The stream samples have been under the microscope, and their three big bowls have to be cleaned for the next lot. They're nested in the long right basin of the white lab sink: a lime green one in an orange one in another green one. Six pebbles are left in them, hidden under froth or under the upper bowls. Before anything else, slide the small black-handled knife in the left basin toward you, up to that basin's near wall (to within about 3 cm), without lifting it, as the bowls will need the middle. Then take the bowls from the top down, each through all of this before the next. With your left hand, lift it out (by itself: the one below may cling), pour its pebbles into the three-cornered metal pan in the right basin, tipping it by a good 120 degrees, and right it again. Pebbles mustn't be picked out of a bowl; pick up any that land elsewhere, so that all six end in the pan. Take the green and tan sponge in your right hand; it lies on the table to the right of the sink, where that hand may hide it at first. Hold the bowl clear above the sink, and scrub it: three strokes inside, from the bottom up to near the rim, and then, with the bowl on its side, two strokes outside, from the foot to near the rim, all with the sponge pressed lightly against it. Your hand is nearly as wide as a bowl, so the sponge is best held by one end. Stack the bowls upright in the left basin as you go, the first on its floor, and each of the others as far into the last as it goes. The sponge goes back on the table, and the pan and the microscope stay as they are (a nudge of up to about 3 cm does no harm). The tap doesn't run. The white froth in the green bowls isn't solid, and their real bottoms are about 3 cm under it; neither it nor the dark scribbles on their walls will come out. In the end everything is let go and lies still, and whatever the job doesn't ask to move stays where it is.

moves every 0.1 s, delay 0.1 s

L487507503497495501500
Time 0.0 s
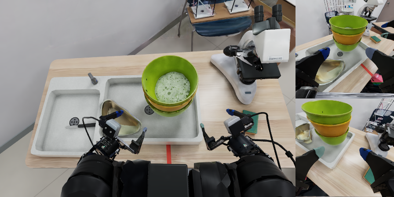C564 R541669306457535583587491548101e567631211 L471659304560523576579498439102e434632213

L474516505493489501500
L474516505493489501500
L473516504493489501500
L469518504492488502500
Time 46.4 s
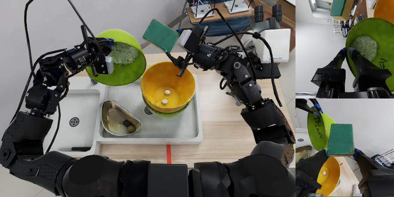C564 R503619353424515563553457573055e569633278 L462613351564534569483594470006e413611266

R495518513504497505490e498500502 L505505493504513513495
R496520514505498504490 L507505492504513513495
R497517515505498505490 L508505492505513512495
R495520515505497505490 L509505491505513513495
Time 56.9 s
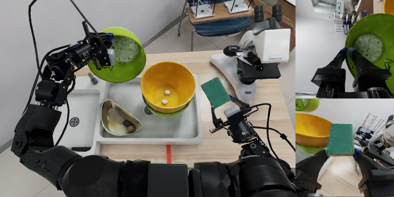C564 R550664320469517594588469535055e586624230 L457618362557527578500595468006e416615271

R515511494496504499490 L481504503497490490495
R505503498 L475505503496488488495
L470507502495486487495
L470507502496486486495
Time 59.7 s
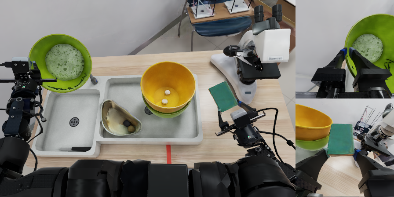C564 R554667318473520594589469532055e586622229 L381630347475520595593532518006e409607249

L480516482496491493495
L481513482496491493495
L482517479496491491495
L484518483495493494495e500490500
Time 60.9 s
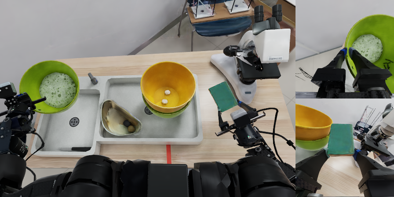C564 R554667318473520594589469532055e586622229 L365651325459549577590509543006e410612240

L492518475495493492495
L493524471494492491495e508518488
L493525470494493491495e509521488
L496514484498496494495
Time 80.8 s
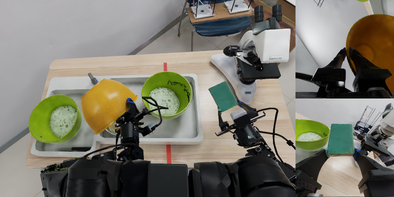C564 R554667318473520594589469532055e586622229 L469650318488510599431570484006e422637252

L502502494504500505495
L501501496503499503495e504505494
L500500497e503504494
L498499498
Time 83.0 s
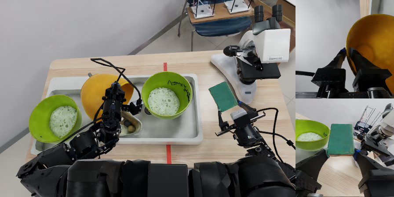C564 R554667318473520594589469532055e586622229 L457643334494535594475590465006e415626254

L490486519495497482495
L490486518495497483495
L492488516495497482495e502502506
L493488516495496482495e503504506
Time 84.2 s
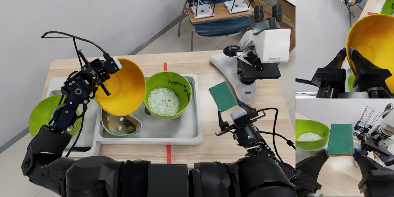C564 R554667318473520594589469532055e586622229 L448637350517558580546567441005e417626262

L500496511495497480495
L500497511495497481495
L502496510495498480495
L502496510494498480495
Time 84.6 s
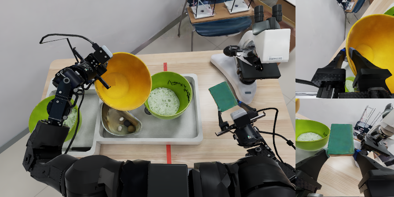C564 R554667318473520594589469532055e586622229 L447638354530560574565544438005e418626266

L502496510494498480495
L503496511495498479495e502496509
L504497510494498479495e501495509
L504498509494498480495
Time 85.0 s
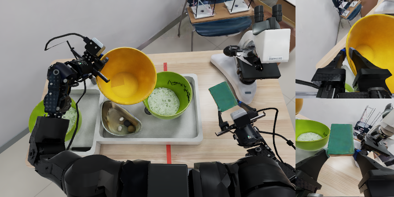C564 R554667318473520594589469532055e587622230 L447639357543559569573522436005e419626269

R488493507498497498490 L507493505501496491495
R476487513495493497490 L514489500508496500495
R468478517495489497490 L519484496512497503495
R479483512498493499490 L513490497508498501495
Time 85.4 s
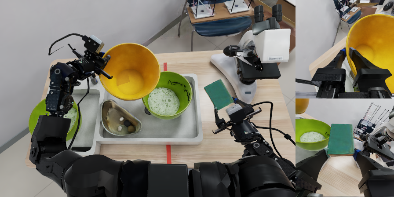C564 R547664321467529590586469541055e588622232 L450637357540554574578522442005e420627268

R480483510498494498490 L512490497508498502495
R474484510494492497490 L513488497510496503495
R467476513495490497490 L517486495511497504495
R478480510498494498490 L513489496508499502495
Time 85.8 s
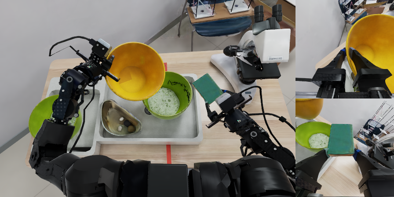C564 R539659325460538584580469552055e589622238 L454635356532548582579534449005e420628266

R477479508498494498490 L514490496508498502495
R473479507494492497490 L515490496510497503495
R467471509495490497490 L519489495511497504495
R477476509499494498490 L515492496507499501495
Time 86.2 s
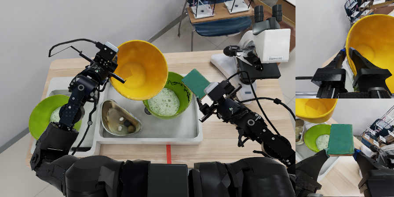C564 R530653327455548575573470562055e588625246 L457632354523540589579546459005e420630265

R476475508500494498490 L515493495506499501495
R473477506496492497490 L514491496509496504495
R468470508497490497490 L518490494510497504495
R477475507500493498490 L515493495507500501495
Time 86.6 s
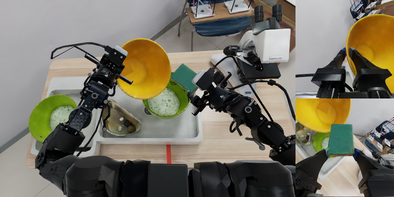C564 R520644329450554567564470571055e583630257 L462630352516531594577556468005e422632265

R480479506500495498490 L512493496506500501495
R482486504498495497490 L510492497506498502495
R481485504499495498490 L511493497505499501495
R486487503499496499490 L510494497505500500495
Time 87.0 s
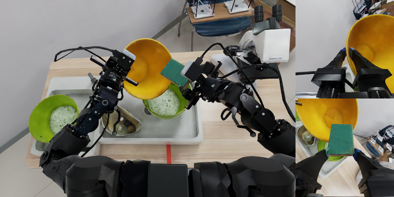C564 R514639331449558563559470575055e579631267 L465629351512527596575561474005e424634265

R488489502499496499490 L508493498505500500495
R490492502499497499490 L507495498504500500495
R491493501499498499490 L507496499503500500495
R491494501499498499490 L506495499503500499495
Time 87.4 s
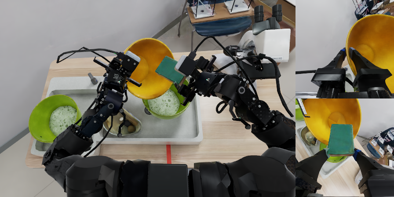C564 R511637331448561560556470577055e576631272 L466628350510524597574563477005e425635266

R491494501499497499490 L506495498503500499495
R491494501 L506494498504500500495
R494495500 L506495499
R496498500 L505496499
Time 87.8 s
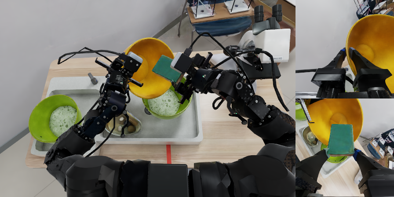C564 R509635331448562559554470579055e575630275 L467628350508522597573565479006e425636266

R498499499 L503496500
L503495500
L503495500
L503495500
L503496500
L502497500
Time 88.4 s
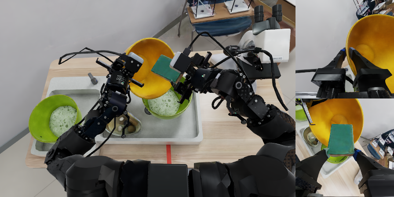C564 R509635331447562559554471579055e574630276 L468627350509521597574564480006e425636266

L501498500
hold
hold
hold
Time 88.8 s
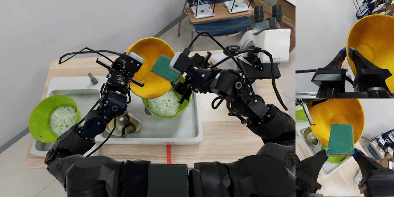C564 R509635331447562559554471579055e573631276 L468627350510520597574564479006e425636266

R491510507
R482520514
R484519512
R483520511
R481523515
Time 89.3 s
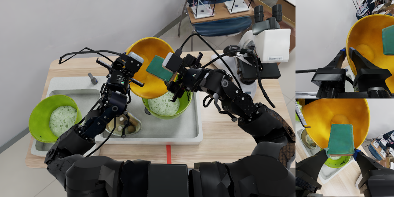C564 R502642337448561559554470579055e568633278 L468627350510520597574564479006e425636266

R483520511
R483520511
R481522515
R484520511
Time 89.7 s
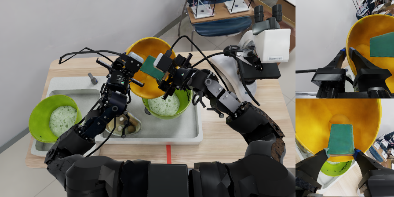C564 R496649342447561559554471579055e563635280 L468627350510520597574564479006e425636266

R484520512
R481523516501499500490
R486518510
R490512507
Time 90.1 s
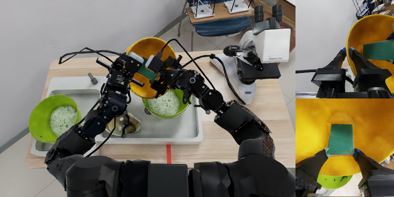C564 R489658347447562558554471579055e557637282 L468627350510520597574564479006e425636266

R490510510
R489515512
R488516512
R493502516 L503499499
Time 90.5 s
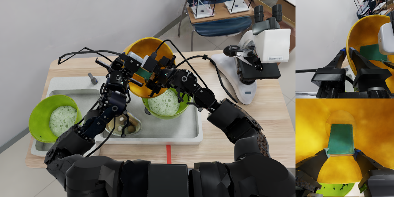C564 R484660351444559559553471580055e552636285 L466627350507521597573565480006e425635266

R497489520 L505497499
R503478519 L505497499
R505471517 L505498499
R510466511 L504502498
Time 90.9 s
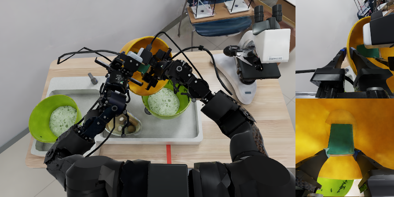C564 R483655356446563556551472581055e549632289 L467625350508517598575564482007e425635266

R512463506502502501490 L501505499
R514463497503501502490 L499507500
R517467492 L496505501
R519468490 L496505501
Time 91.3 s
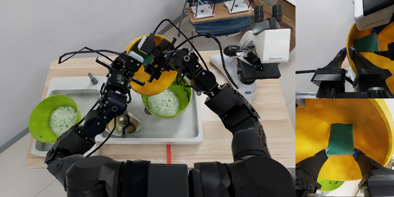C564 R488643354447563557552471580055e552629290 L469625350511518598575563480006e426636266

R520469489 L496503501
R520470488 L497501501
R521471487 L498500501
R517492483
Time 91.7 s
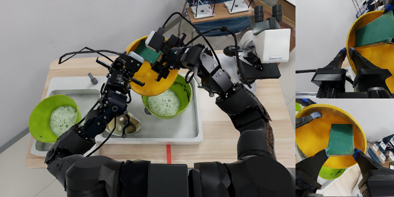C564 R495633348447563557552471580055e557629289 L468626350510519598574564480005e426636266

R513511480
R508517484
R499525496
R490530507
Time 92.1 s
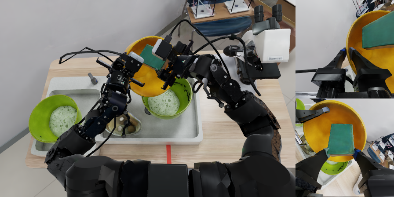C564 R497636344446559560553469579055e561632285 L468627350510520597574564479005e426636266

R487536507
R486537505
R486537505e486514493
R488534503e487512494
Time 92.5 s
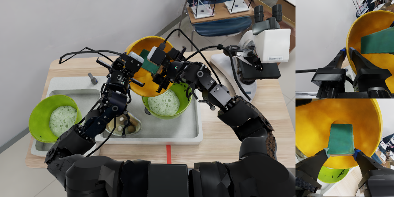C564 R492648348447560560554469578055e558635283 L468627350510520597574564479005e426636266

R487531503
R486530507
R486528510
R487523511
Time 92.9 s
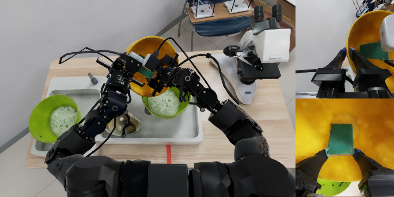C564 R486659350446559560554470579055e552637283 L468627350509521597574564480005e426636266

R491504515 L501499499
R497490520498501497490 L506495499502502498495
R503477520499502498490 L506494499502503498494
R508470518 L506497498
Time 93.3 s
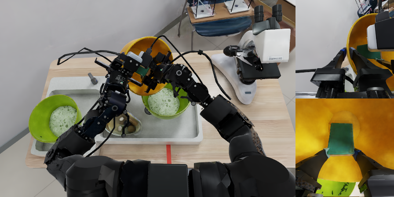C564 R482657355445561556551472581055e548635287 L467626350507519598574565482007e425636266

R512467512 L504501498
R515465507502502500490 L501505499
R516464498 L499506500
R518467493 L496503501
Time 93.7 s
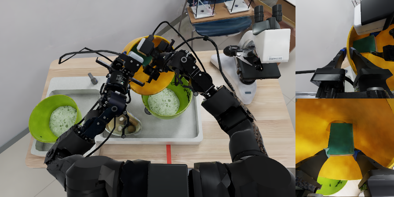C564 R487646356447564556552472580055e549631290 L469625350511518598575563480006e425636266

R518467490503501501490 L495503501
R519469488503501501490 L496503501
R520470487 L496502501
R521471487 L498502501
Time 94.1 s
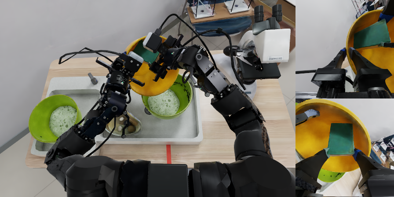C564 R493636350447563557552471580055e554630289 L469626350511519598575563480005e425636266

R517491484 L498501501
R512511480
R508517484
R499525496
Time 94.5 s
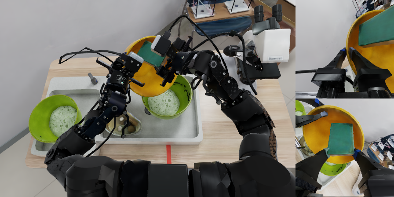C564 R497635343446561558553470580055e559632286 L468627350510521597574564479005e425636266

R491529507
R487536507
R485538505
R485538504
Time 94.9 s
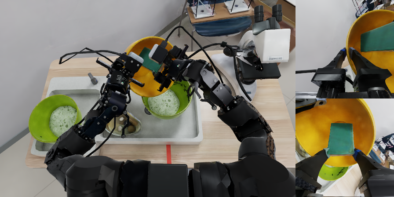C564 R492647347447560560553469579055e557636283 L468627350510520597574564479005e425636266

R488534503
R489531505
R487530508
R486527510
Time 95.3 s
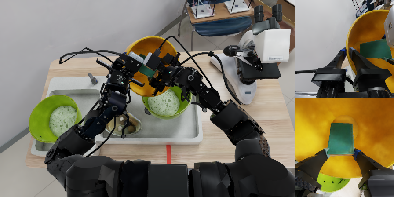C564 R488657350447560560553469579055e553638283 L468627350510520597574563479005e425636266

R486523511
R490504516 L502498499
R498490520498501497490 L506495499
R504475521 L507495498
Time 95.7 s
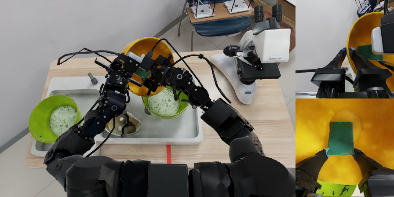C564 R482659353445561557551472581055e548636285 L466627350508520598574564481007e425636266

R507469519 L506498498
R511465512502503500490 L504501499
R515463507503503501490 L501505499
R515464497 L498505500
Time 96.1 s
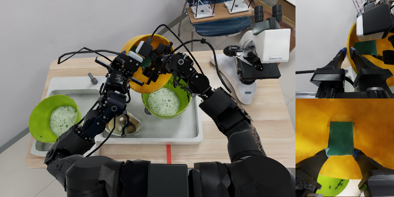C564 R485649357447563557553471580055e547632289 L469625350511518598575563480007e425636266

R518467492 L496503501
R519468489 L495504502499498502494
R520469489 L495504501
R521470488 L497502501
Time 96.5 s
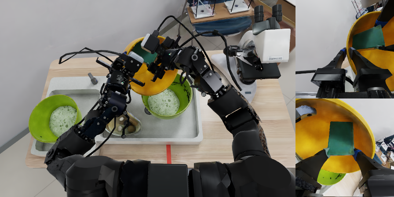C564 R492637351447563557552471580055e553630289 L469626350511518598575563480005e425636266

R521470487 L498501501
R518483484 L498501500
R513497483
R510504484
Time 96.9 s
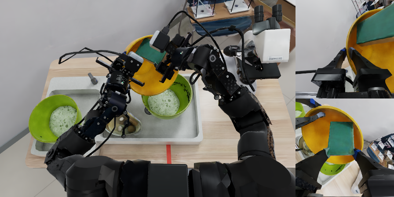C564 R497631345447561559553470579055e558630288 L468626350510519598575564480005e425636266

R508505490
R513496488
R519487482
R515488489 L500498501
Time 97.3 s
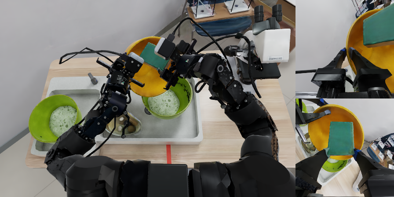C564 R501630339446561558553470580055e561632285 L468627350510520597574564479005e425636266

R508496498e509496498
R504501500
R503501500
hold
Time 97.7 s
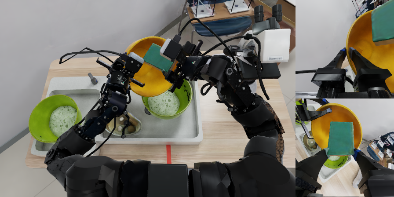C564 R503629338447561559554470579055e565631283 L468627350511520597574564479005e425635266

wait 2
R507501499502499502490 L496498503501505505495
R512503498504498503490 L493498505502511510495
R516506498504499503490 L490498506503513513495
R514506498503499504490 L491498505504513514495
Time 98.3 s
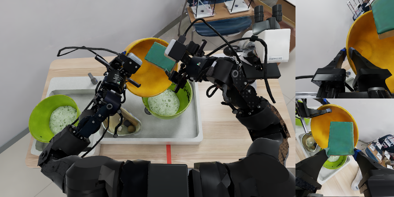C564 R506629338443555561553468579055e568632280 L467626351522518596563573472005e421631264

R512505500504499504490 L493498504504513513495
R511505501504499504490 L494498504504512513495
R510505502504499504490 L495497502504513513495
R510504503504500504490 L497498501504513513495
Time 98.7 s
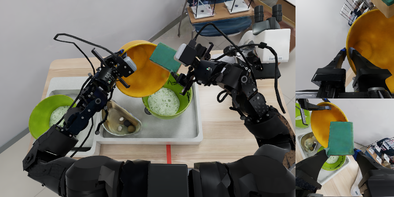C564 R509629338438547563553466578055e572634273 L466625352537518591542584466005e417625262

R509505504504500503490 L498500500504513513495
R508506505504500503490 L500500499504513513495
R506507506504500504490 L500501498504512513495
R506507507504499504490 L501500497505513512495
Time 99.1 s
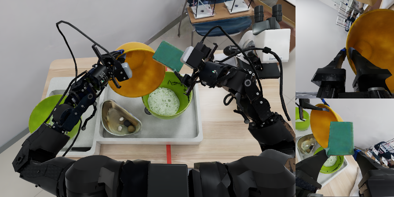C564 R511629340434538565554463576055e574636269 L467625351552520583519592466005e414621262

R505508507504499504490 L502500496505513512495
R505509508504500504490 L503501495505512512495
R503510507504500504490 L504501494505512512495
R502510508504500504490e504499495 L505501493505513512495
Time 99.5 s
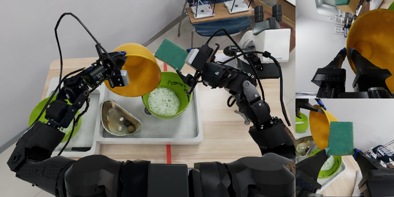C564 R512631343431529567554460574055e574637266 L470626348564524573496596472005e414619262

R501511508504500504490e504498496 L505501493506512512495
R502514508504500502490 L506501492506512512495
R502513509504500503490 L507501491506513512495
R501515508504499503490 L507501491506513512495
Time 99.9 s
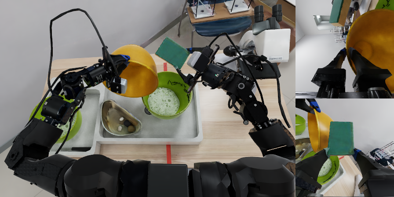C564 R513634346429519568556457570055e574637265 L473627344573530561475595483005e413617264

R499516508504499504490 L507501491506512512495
R499517508504500504490 L508501490507512511495
R499518509504500504490 L510501489507512511495
R499518510504500503490e496501504 L510502488507512512495
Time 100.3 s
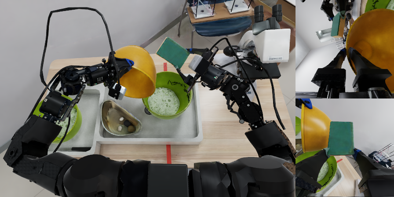C564 R512638350428509568558454567055e572639265 L476629339577539551456590497005e413615265

R500518510504500503490e496501505 L511501488507512511495
R500516509504500502490 L510501489506511509495
R500512508503500502490 L508500492505508507495
R499510506502500501490 L507500494504506505495
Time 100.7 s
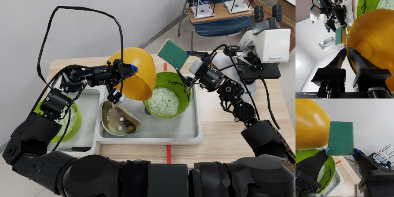C564 R512644353427503568559453565055e571640266 L478630334578547542444582511005e413614266

R500508505502500501490 L507499495504505504495
R500507505 L506499496504504504495
R500508505502500501490 L506499496504504504495
R499507505 L506500496503505504495
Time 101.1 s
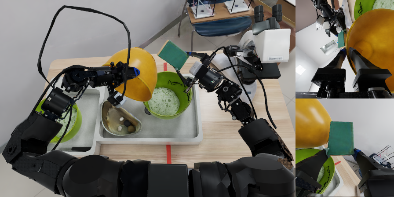C564 R513647355427500568560451564055e569640267 L480631332577550539440578518005e413614267

R499507504501500501490 L506499497502504503495
R499503502 L504498499
R499502501 L502498501
R498501500 L501498501
